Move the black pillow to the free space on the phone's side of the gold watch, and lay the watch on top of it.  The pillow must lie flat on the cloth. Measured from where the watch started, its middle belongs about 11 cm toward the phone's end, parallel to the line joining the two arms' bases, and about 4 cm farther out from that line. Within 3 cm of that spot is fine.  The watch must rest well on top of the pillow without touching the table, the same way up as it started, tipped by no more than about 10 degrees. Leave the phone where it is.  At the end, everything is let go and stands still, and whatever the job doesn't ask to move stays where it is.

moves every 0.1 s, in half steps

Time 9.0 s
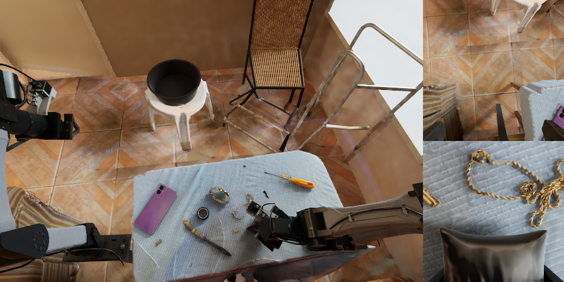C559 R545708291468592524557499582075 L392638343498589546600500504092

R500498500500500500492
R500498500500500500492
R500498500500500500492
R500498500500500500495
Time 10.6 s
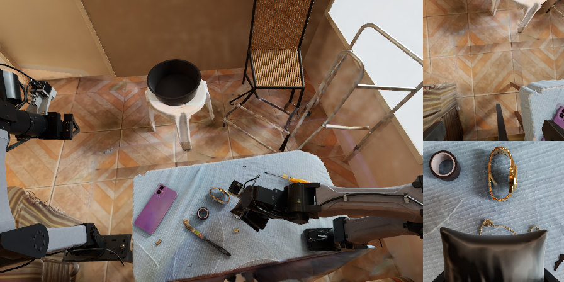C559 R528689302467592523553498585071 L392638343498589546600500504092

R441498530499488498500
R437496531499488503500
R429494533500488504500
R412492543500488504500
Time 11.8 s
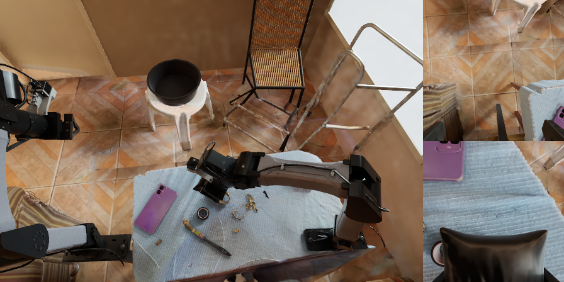C559 R497688322463591519543499590071 L392638343498589546600500504092

R443510529496490498500
R452530524497490495500
R456544519496490493500
R451552522497490495500
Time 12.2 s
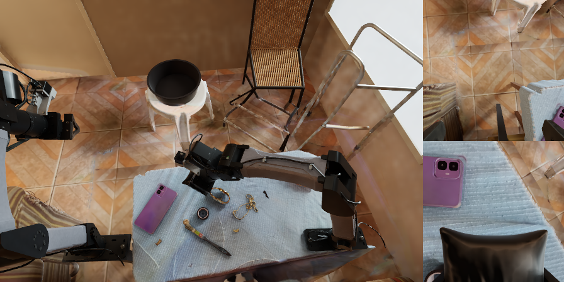C559 R488690327462591518540499592071 L392638343498589546600500504092

R462548518497492495500
R478546511496492498500
R488540503497494499500
R488538500
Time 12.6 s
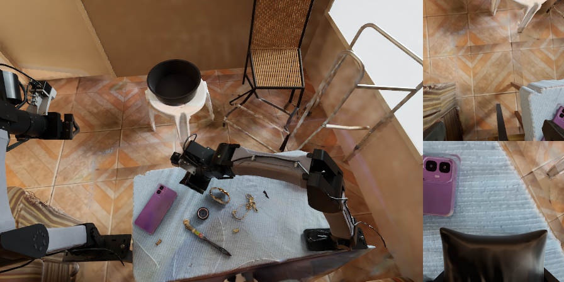C559 R485695329464592516538498593071 L392638343498589546600500504092

R487542498
R491550496
R495554496
R495552496
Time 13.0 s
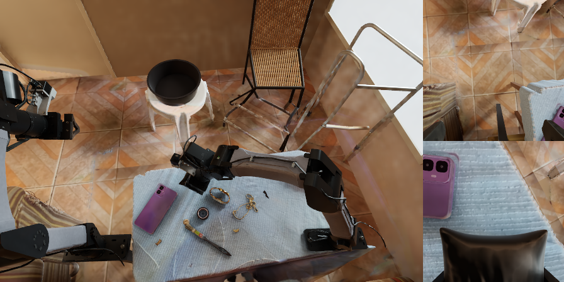C559 R485698329463592516538498593071 L392638343498589546600500504092

R493548497
R492546498
R492540498
R493536497
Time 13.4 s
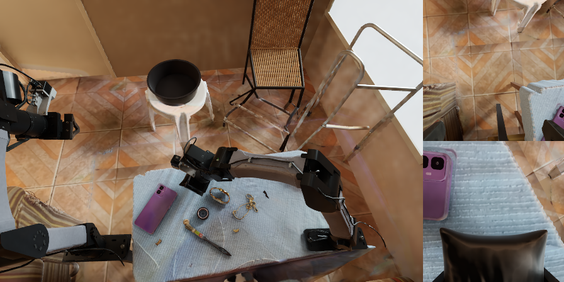C559 R485701330463591517537498593071 L392638343498589546600500504092

R495530496
R495530496
R497530495
R498530497
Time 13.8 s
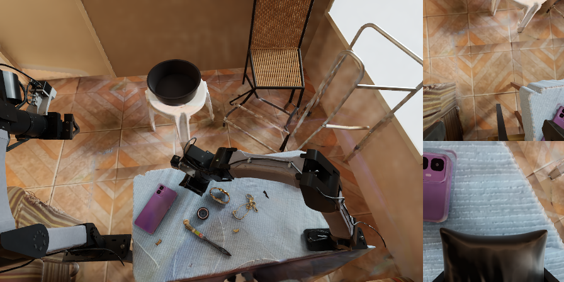C559 R484702330463591516537499593071 L392638343498589546600500504092

R500526496
R498516497
R497504499
R496498500
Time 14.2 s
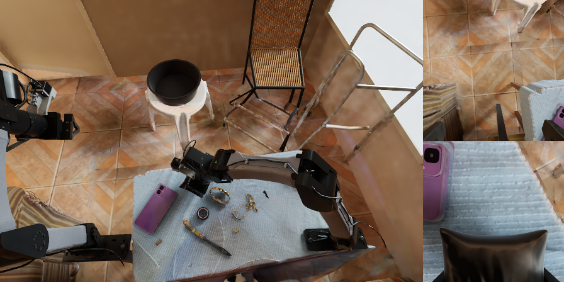C559 R484705329463592515537499593071 L392638343498589546600500504092

hold
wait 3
R497508499
R497516499
R495524499
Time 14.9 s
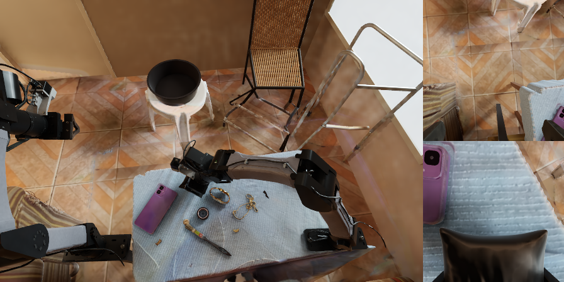C559 R484705329463592515537499593071 L392638343498589546600500504092

R495528499
R496522498
R498514497
R498506497
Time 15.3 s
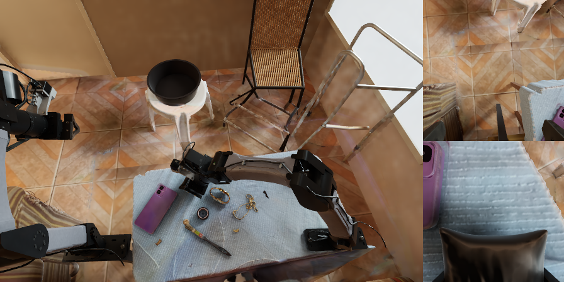C559 R483708329463592515537499593071 L392638343498589546600500504092

R500504496
R501504497499500498521
R503504498499500498521
R502502499499500498513
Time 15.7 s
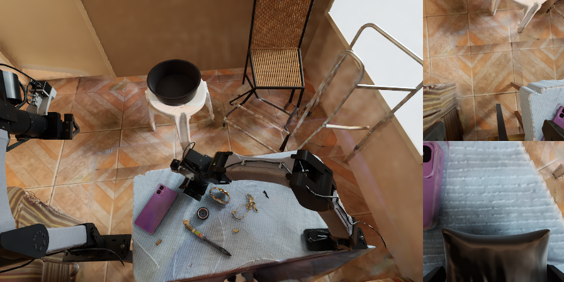C559 R483708329463592515537499593090 L392638343498589546600500504092

hold
hold
hold
R502484499
R502466499
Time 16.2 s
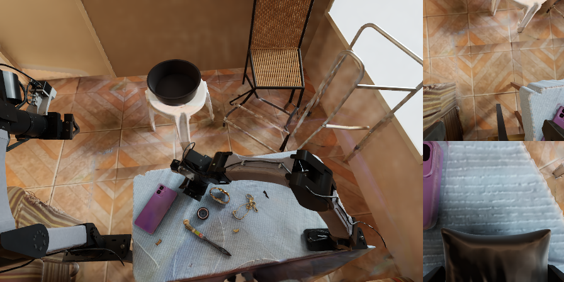C559 R483709329463592515537499593091 L392638343498589546600500504092

R503434498
R503402498
R527388486505504501500
R556382473509508499500
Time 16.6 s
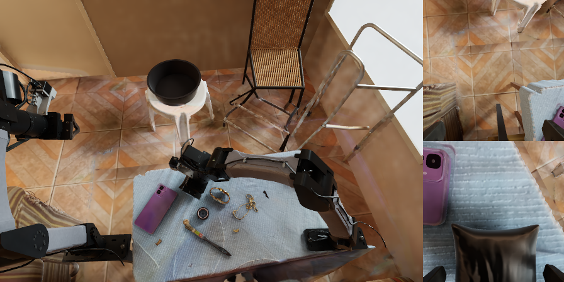C559 R484702329465593514537500593091 L392638343498589546600500504092

R582402463516516495500
R594424458521522492500
R589454466524524490500
R591472474526528489500
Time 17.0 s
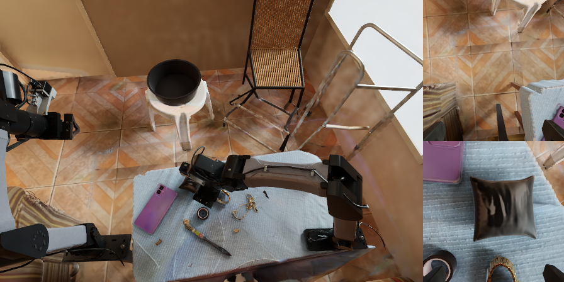C559 R496695320470593521541493591091 L392638343498589546600500504092

R586472484529530490500
R577466489529530494500
R559456498527526498500
R553456503523524500495
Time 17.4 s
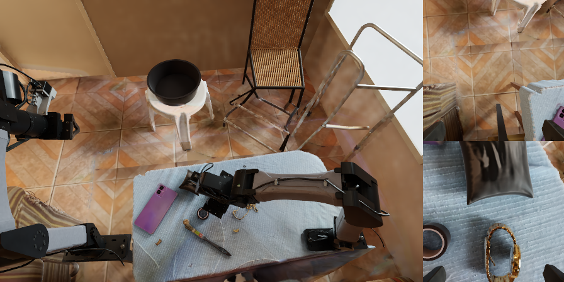C559 R505696315477592531548482586090 L392638343498589546600500504092

R550460505521522499495
R549464504520518498492
R545466501518516499492
R541466503518514499492
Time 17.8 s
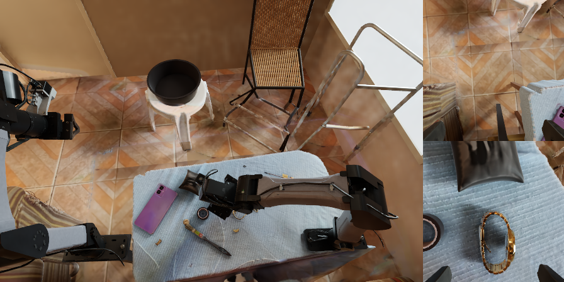C559 R509695314481591537552478582079 L392638343498589546600500504092

R540464504516514500492
R538464505516512500492
R538464505516512500492
R535466507516510500492
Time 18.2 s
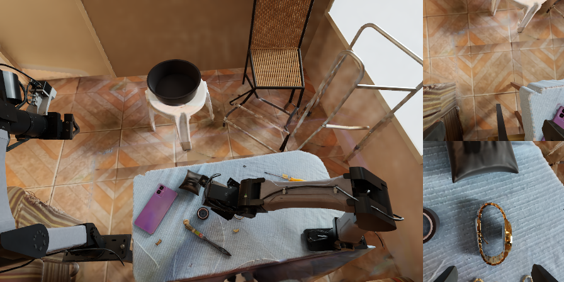C559 R512695313482590540554475580069 L392638343498589546600500504092

R528466509514510501492
R525466511512508500492
R522466510512506500492
R522466510512506500492
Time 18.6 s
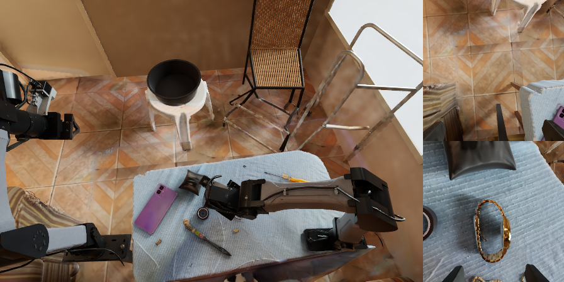C559 R513695313483590541555474579056 L392638343498589546600500504092

R521464511513506502492
R517470509510504501492
R513480506507504500492
R508496505503502498492
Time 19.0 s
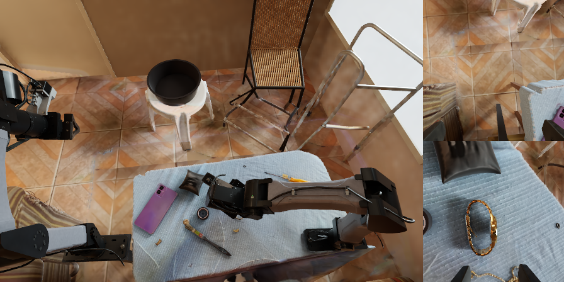C559 R515690314483587546557471577044 L392638343498589546600500504092

R505504501501500497492
R502504499499500498492
R499504498499500498494
hold
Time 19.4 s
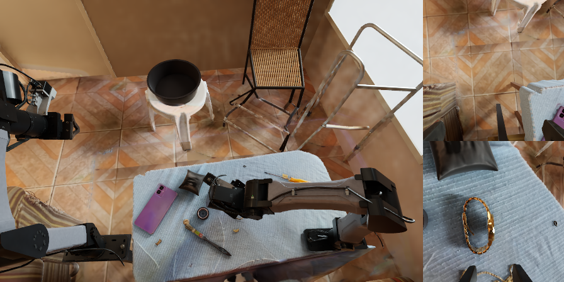C559 R515690314484587546557470576034 L392638343498589546600500504092

R497502499
R496502500
R496502500
R496502500
R496502500
R496502500
R492516507
R489530513
R487552522500498500495
R482564525498498501495
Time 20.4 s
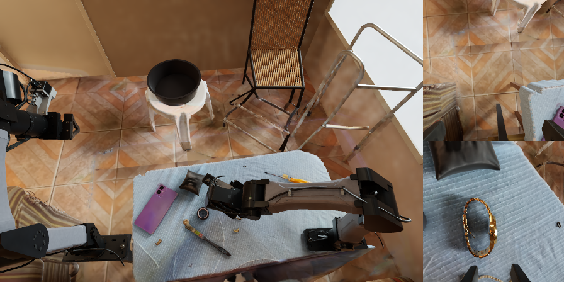C559 R515692314485587546557470576032 L392638343498589546600500504092

R485558525498498501494
R482550525
R482542520499496505500
R482542517499496505500
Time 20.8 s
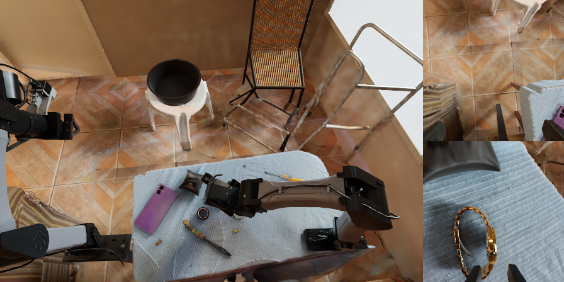C559 R514700318486587547557469576026 L392638343498589546600500504092

R488536514
R488532512
R490530511
R490532511
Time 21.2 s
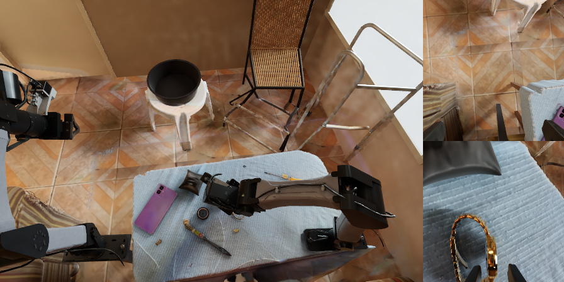C559 R513702320485587547558469576026 L392638343498589546600500504092

R492536510
R492536510
R493532509
R494526506
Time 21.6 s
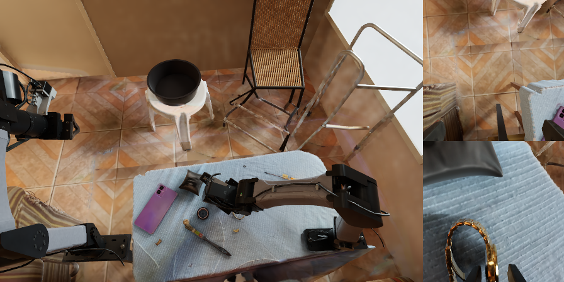C559 R512704321485587548558469575026 L392638343498589546600500504092

R495522503496496500500
R497522502496496500500
R498522501496496500500
R498518501
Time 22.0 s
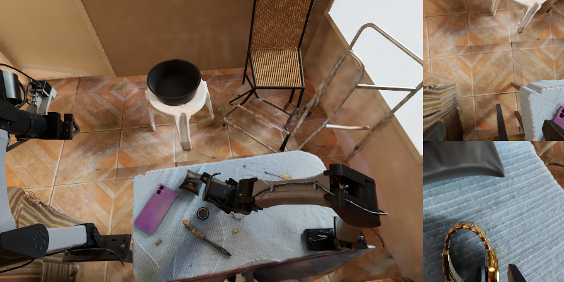C559 R512706322485587547557469576026 L392638343498589546600500504092

R497510499
R495502499
hold
hold
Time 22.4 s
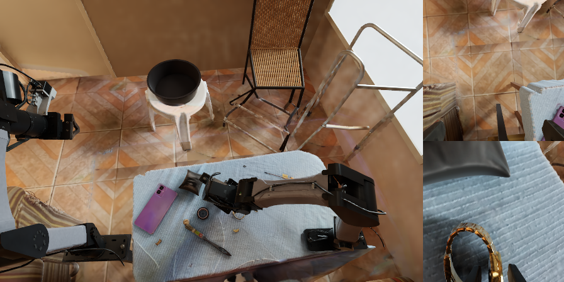C559 R512707321484587546556470577026 L392638343498589546600500504092

hold
hold
R502500499500500500495
R502500499500500500495
R502500499500500500490
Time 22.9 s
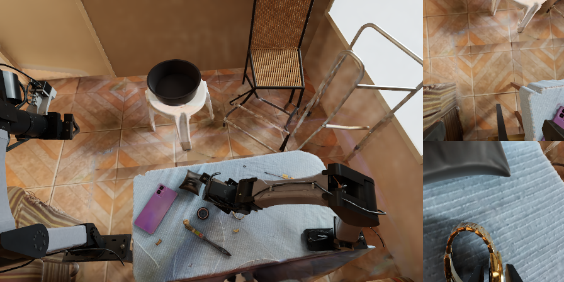C559 R512707321484588546556470577022 L392638343498589546600500504092

R500500500500500500490
R500500500500500500491
R500500500500500500493
R500500500500500500494
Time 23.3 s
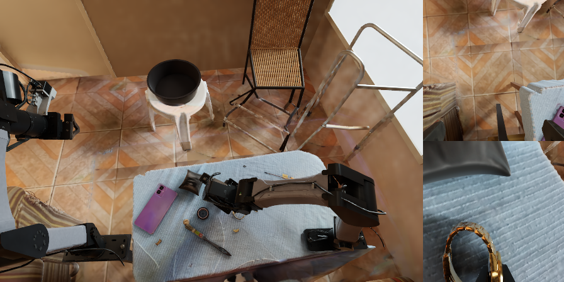C559 R512707321484588546556470577011 L392638343498589546600500504092

R500498500500500500495
R500500500500500500495
R502484499500500500505
R506468499
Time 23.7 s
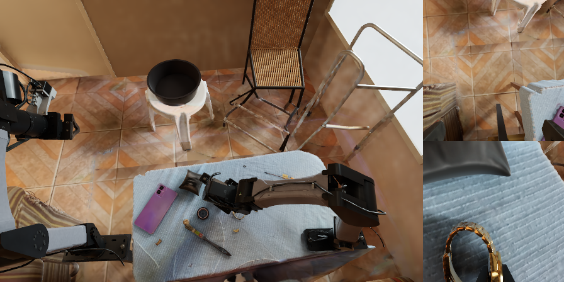C559 R512707321484588546556470577011 L392638343498589546600500504092

R510440497
R511414496
R489388504
R456370517502500508500
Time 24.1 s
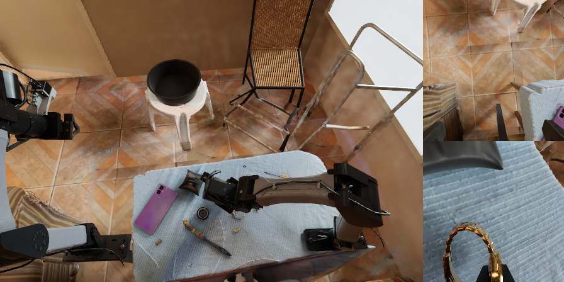C559 R512701321486589544555470578011 L392638343498589546600500504092

R430390527503502510500
R426430532
R453478526
R463508524498500489500
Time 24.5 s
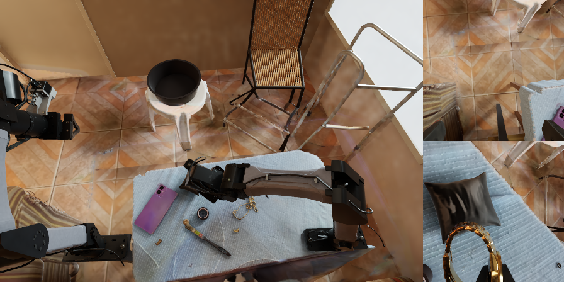C559 R499691326481587546557472577011 L392638343498589546600500504092

R466502520498500489500
R453486523
R455476522
R468484517
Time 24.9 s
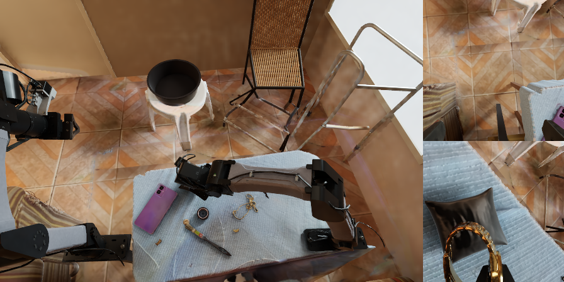C559 R492693328483588545556471577011 L392638343498589546600500504092

R479492515
R482496513
R484496512
R484492512
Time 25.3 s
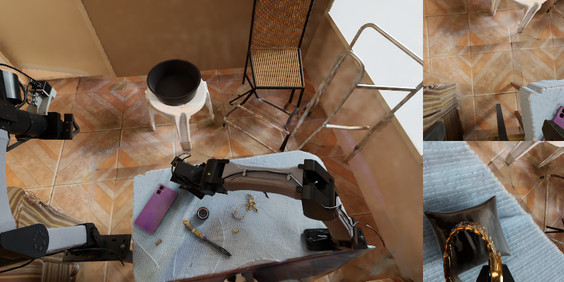C559 R490695330485588545556470577011 L392638343498589546600500504092

R483488510
R481488511
R483488510
R489486509
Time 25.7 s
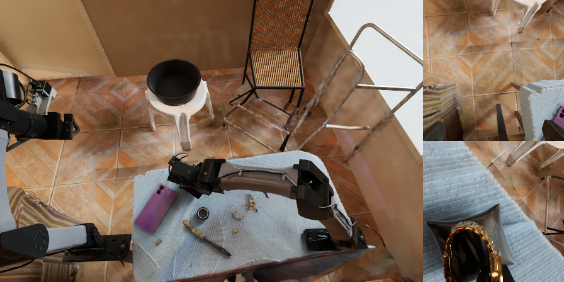C559 R488697330485588545556471577011 L392638343498589546600500504092

R495484508
R497482507
R497482507
R497482507
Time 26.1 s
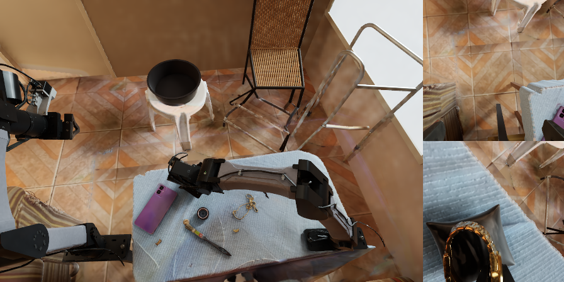C559 R488697331485588545556470577011 L392638343498589546600500504092

R496484505
R498490504
R501496502
hold
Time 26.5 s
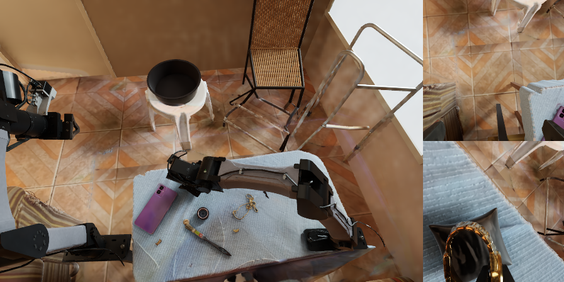C559 R487694331484588545556471577011 L392638343498589546600500504092

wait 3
R500510504
R501520506
R501526506
R500532504
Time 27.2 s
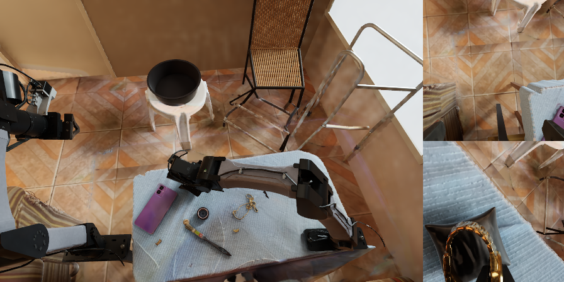C559 R487695332485588545556470577011 L392638343498589546600500504092

R498528501
R496522500
R494516501
R496512500
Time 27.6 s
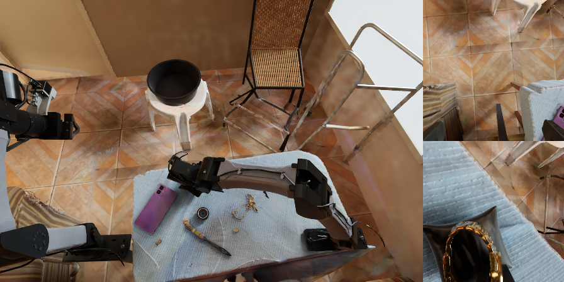C559 R488697332485588545556470577011 L392638343498589546600500504092

R496512500502500503516
R497510499502500503516
R498504501501500502511
hold
